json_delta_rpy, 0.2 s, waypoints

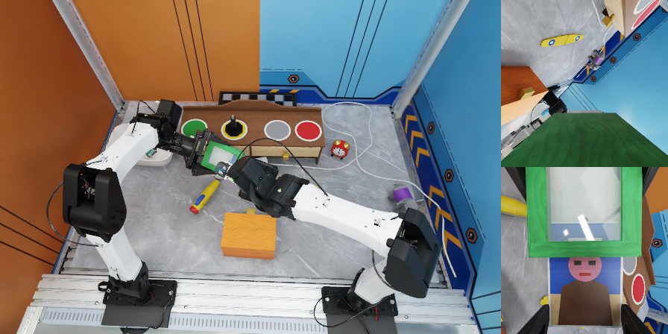R 288 -8 204, 74 17 -66, 66 -37 65, 63. L 337 89 208, -6 -90 -44, 66 -37 66, 85. Camera -134 -26 905, 54 4 -84, 4 -100 -2

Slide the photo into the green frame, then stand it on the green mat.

{"right": {"position": {"x": 5.6, "y": 19.5, "z": 12.8}, "rotation": {"roll": 3.4, "pitch": -1.5, "yaw": 0.0}, "grip": 0.23}, "left": {"position": {"x": -4.9, "y": -5.1, "z": 2.2}, "rotation": {"roll": -0.5, "pitch": 0.0, "yaw": -1.0}, "grip": 0.46}}
